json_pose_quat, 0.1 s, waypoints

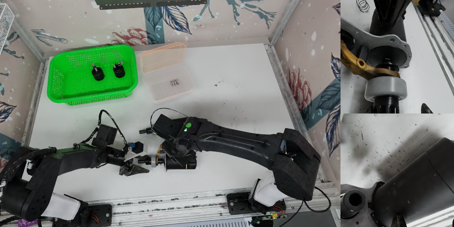R 170 -27 78, 2 20 -98, -76 -64 -14, 0. L 161 77 37, -18 -85 -49, -97 9 21, 51. Camera -43 -7 847, 45 -3 -89, -8 -100 -1
{"right": {"position": [0.170, -0.027, 0.078], "rotation": [0.093, -0.905, 0.415, 0.034], "gripper": 0.000}, "left": {"position": [0.161, 0.077, 0.037], "rotation": [0.429, 0.618, -0.601, 0.270], "gripper": 0.051}}

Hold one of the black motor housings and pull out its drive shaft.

{"right": {"position": [0.168, -0.028, 0.063], "rotation": [0.077, -0.907, 0.413, 0.032]}, "left": {"position": [0.170, 0.077, 0.037], "rotation": [0.408, 0.620, -0.606, 0.287], "gripper": 0.050}}
